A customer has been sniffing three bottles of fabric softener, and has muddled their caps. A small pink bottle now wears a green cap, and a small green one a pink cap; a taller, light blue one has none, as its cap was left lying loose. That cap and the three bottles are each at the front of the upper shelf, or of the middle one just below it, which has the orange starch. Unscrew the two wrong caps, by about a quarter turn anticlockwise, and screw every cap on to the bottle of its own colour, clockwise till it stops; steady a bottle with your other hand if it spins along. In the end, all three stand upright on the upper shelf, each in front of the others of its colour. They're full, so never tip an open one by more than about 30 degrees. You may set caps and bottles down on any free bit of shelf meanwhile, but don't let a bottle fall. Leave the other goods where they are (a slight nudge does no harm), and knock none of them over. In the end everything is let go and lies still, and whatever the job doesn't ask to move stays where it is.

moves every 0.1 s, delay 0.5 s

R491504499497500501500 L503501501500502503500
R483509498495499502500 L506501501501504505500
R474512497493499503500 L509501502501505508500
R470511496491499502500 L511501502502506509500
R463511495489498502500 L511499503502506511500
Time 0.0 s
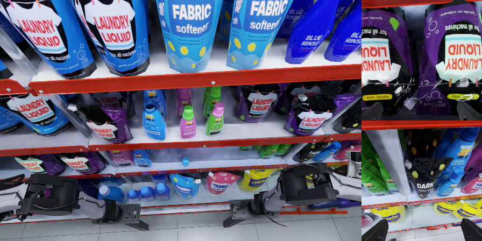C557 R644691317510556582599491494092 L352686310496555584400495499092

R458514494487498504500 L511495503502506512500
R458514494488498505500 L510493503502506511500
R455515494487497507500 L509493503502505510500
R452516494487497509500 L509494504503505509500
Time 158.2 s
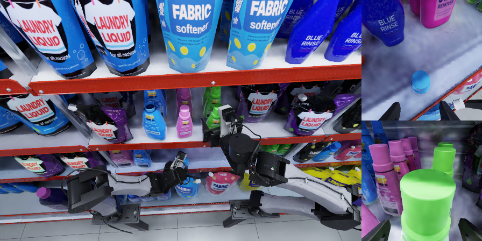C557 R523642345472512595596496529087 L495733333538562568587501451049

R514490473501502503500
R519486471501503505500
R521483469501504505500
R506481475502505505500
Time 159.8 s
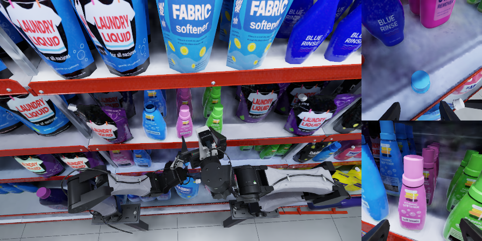C557 R504638327472507596595490529091 L495733333538562568587501451049

R473482497503500507500
R475482497503500507500
R478485497503500506500
R481486497502500506500
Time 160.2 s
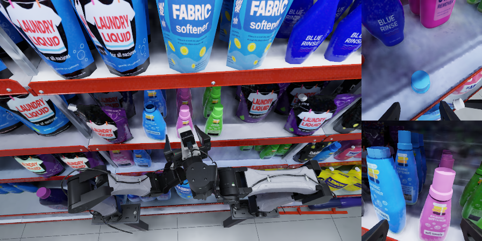C557 R492636327472503596596491528091 L495733333538562568587501451049

R485486497502500506500
R487487497502500506500
R488489497502499505500
R488490497501499504500
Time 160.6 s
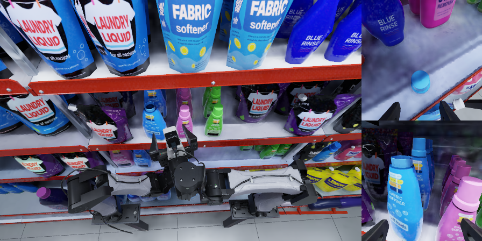C557 R484634327473500596596491527091 L495733333538562568587501451049

R488490497501499504500
R487490497501499504500
R489492497501499504500
R492493497501499504500
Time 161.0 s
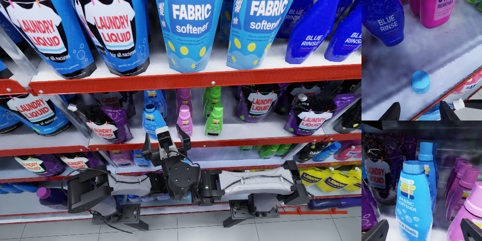C557 R480633327473498596596493527091 L495733333538562568587501451049

R495493497501499504500
R496493497500499503500
R496494497500499503500
R495495497
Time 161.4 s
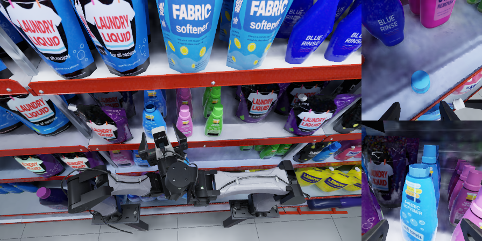C557 R477632327473497596596493526091 L495733333538562568587501451049

R496496497
R496498498
R498498499
hold
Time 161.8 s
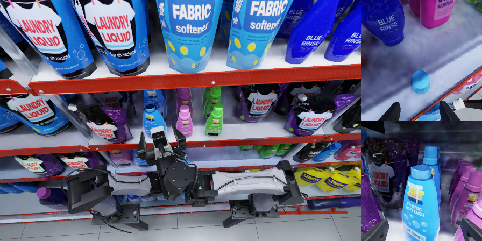C557 R477631327473496596596494526091 L495733333538562568587501451049

hold
hold
hold
hold
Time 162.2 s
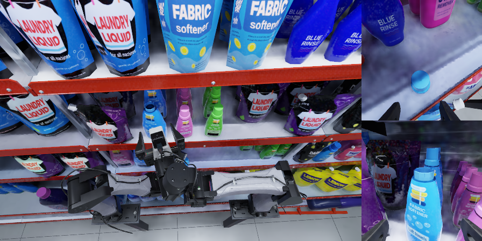C557 R476630326473496596596495527091 L495733333538562568587501451049

R497503507 L503506506
R493505514 L507511512
R491506522 L512516518
R489506526 L518511524501500497500
R491505521 L520499521502500493500
R491505519500497498500 L521495519503501492500
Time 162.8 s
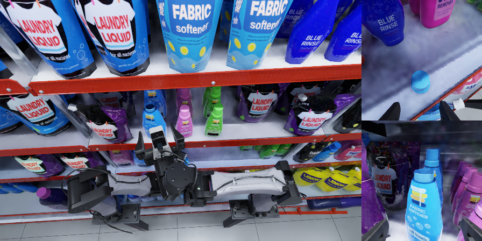C557 R476630326473496596596496527091 L495733333537563568587502451049

R491504518500496498500 L518496517503501493500
R491505520500497498500 L516499518503501493500
R492505517500497498500 L515497516503500494500
R492506513500497498500 L512496511502501494500
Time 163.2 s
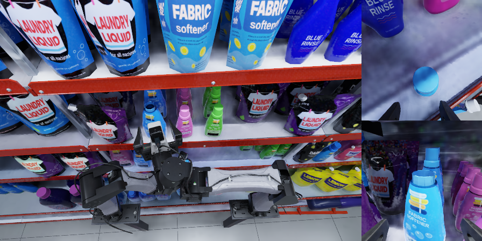C557 R474631332476495597597497524091 L495741337533567567587506451049

R493506512500497498500 L510494507502501495500
R494505513500497498500 L508494506501501496500
R495504514499498498500 L507494506502500496500
R495504514499498498500 L507494506501500496500
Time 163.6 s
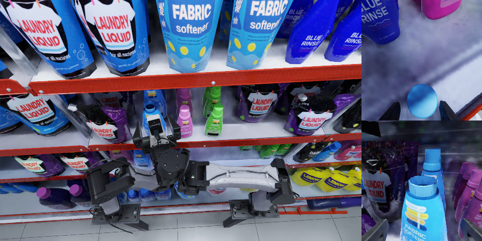C557 R473630337475495597597498525091 L498743341534565567587504451049

R495504512499498498500 L507494506502500496500
R495506509499498498500 L506494506502500496500
R496506507500498497500 L505495504501500496500
R496506505500498498500 L504496503
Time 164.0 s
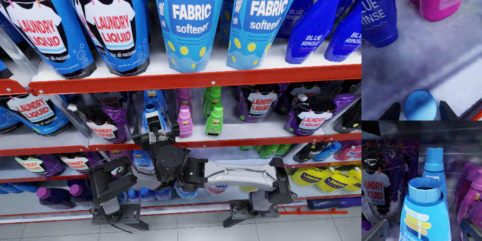C557 R472631339474495596597497526091 L499743341535565567587504451049

R497506505500498498500 L502498501
R498505506
R498506506
R498506505
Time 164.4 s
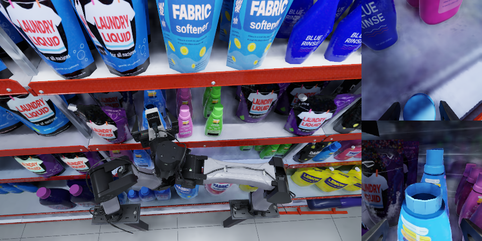C557 R471631341474495596597497526091 L500742342537564568587502450049

R498506502
R498506500
R499506500
R500505500
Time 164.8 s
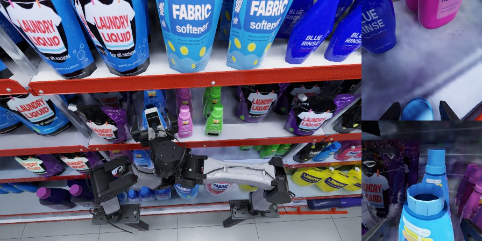C557 R471630342473495596596497527091 L501741343538563568587501450049

R500503500
hold
hold
hold
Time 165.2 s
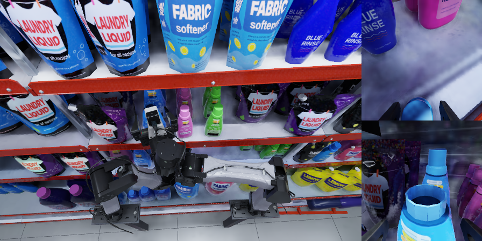C557 R471631342472495596596497528091 L501741343538563568587501450049

R501499500500500500460 L499501500500500501460
R501500500500500500460 L499501500500500501460
R501499500500500500460 L499501500500500501468
R501499500500500500460 L499501500500500501468
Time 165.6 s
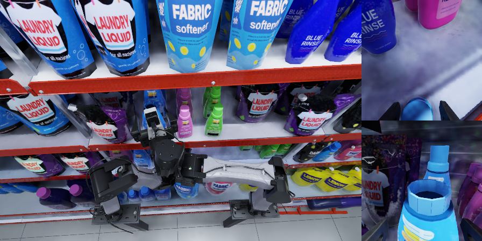C557 R470632342472495596596496528091 L501741343538563568587501450049

R501499500500500500460 L499501500500500501468
R501499500500500500460
R501489500 L499495500
R501479500 L499489500
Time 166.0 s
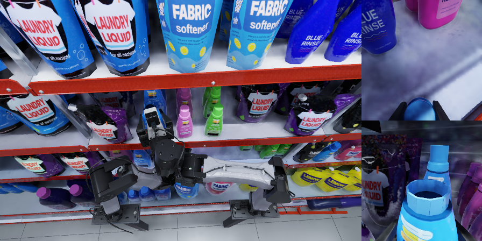C557 R470632342472495596596496528061 L501741343538563568587501450032

R501471499 L499484500
R502464498 L500478500
R505466498501501505490 L501478500
R507468497501501508490 L501482501
R507473497501501508490 L501487500
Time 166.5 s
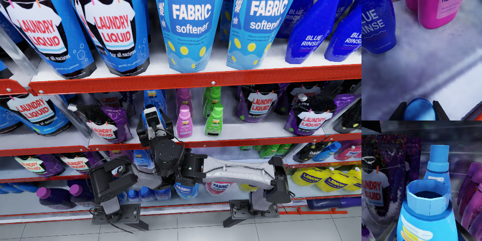C557 R470632342472496596596494528060 L500742343538563568587501450032

R507475497501501509490 L500489500
R507474497501501510490 L501489501
R507473497502500511490 L502488501
R507475498501500510490 L503488501
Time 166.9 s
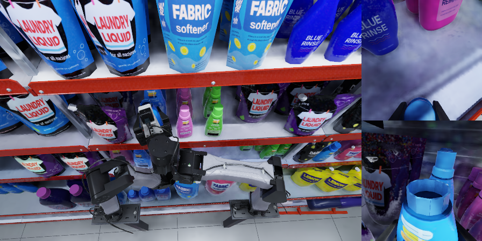C557 R469629343471499596595488528060 L500739343537564567587502450032

R506481499501501508490 L502491501
R505486499501501507490 L501496500
R504491499501501505490
R503497500
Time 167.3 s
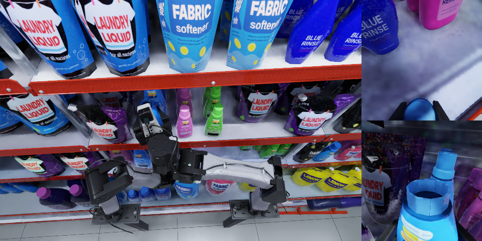C557 R469628343471499596595489528060 L500739342537564567587502450032

R502499499
hold
R501502499
R500503499
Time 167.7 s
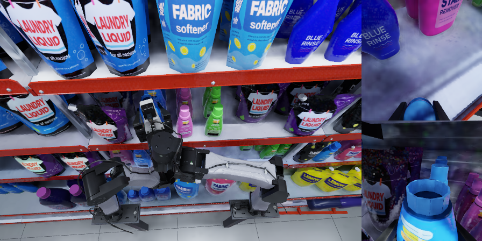C557 R470623343472496596596495528060 L500736343538563568587501450032

R500503499
R500503499
R500503499
hold
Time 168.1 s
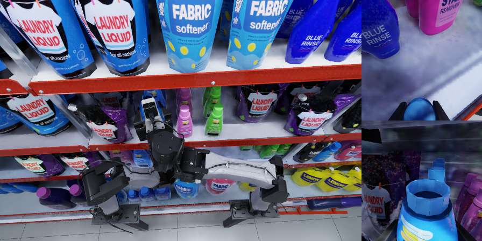C557 R471622343473495596596497527060 L500736343538563568587501450032

hold
hold
R501498499
R501498500
R504498489 L497491495
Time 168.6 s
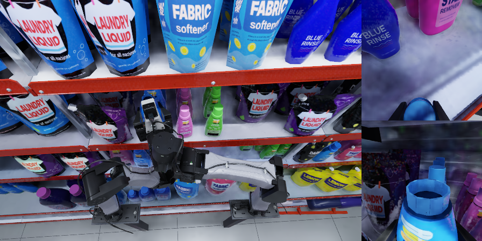C557 R470624343473496596596496527060 L500736343538563568587501450032

R506498478 L494482490
R509497467 L488473482
R513494463 L485468474
R515491476500502503490 L484481477
R516489483500502504490 L481489473499499505490
R515489486501500503490 L480494469498499507490
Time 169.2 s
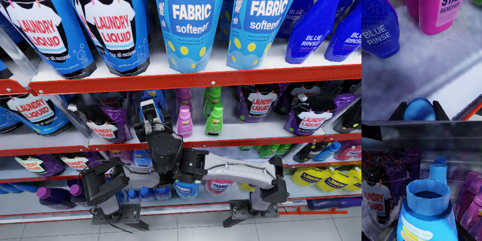C557 R470625340472496596596494528060 L500735342538563567587501450032

R513491483501499502490 L481490465499501507490
R509488489502494502490 L484485464500502506490
R505484498503489502490 L486483466500502506490
R503483507504486502490 L489481466500503506490
